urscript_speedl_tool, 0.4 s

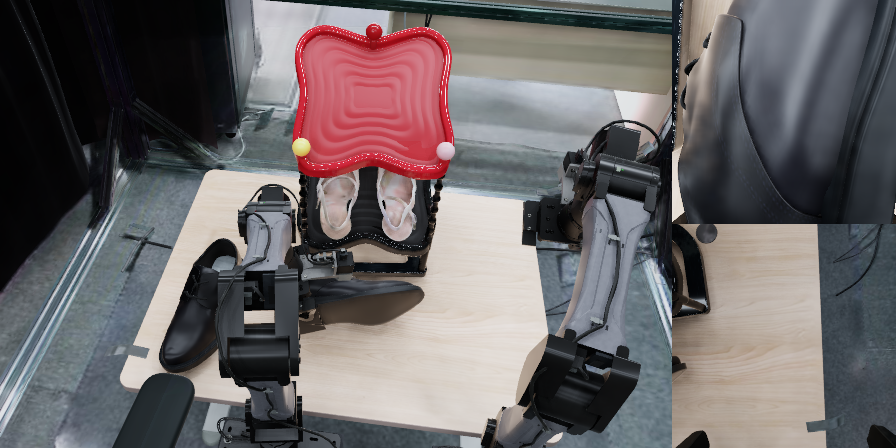R 361 680 603, 4 90 44, 99 3 -14, 92. L -44 874 627, 30 95 12, 12 9 -99, 85. Camera 974, 1 73 68, 100 -1 0

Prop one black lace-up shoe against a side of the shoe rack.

speedl(in_tool([0.000, 0.000, 0.000, 0.00, 0.00, 0.00]), a=5) # right
rq_move(0) # right
speedl(in_tool([-0.001, -0.002, -0.001, 0.01, 0.00, 0.00]), a=5) # left
rq_move(134) # left
